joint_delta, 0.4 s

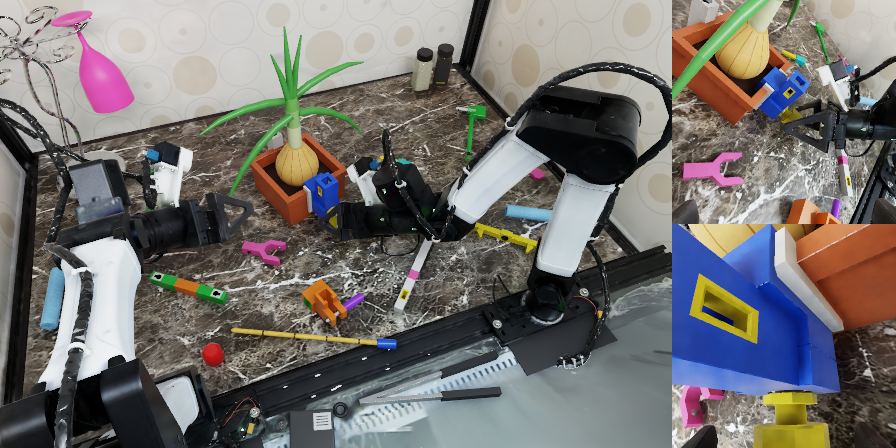R joints 45 97 28 37 2 41, 285 -28 42, 62 57 -54, 25 -80 -55, 77. L joints 1 56 40 -33 54 6, 243 175 197, 40 -80 -45, -58 -60 55, 95. Camera -237 166 730, 59 -21 -78, -34 -94 0

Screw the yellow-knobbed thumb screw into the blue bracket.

R568486575318670388501
